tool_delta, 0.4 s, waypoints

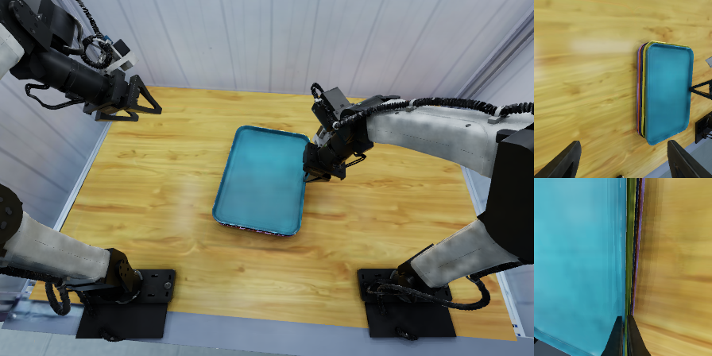R 105 559 284, -37 93 -6, 92 35 -18, 4. L -261 401 359, 50 84 18, 86 -48 -17, 76. Camera 615, 0 89 45, 100 0 0

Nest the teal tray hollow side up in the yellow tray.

R504499498499502500496 L501500500500500500501
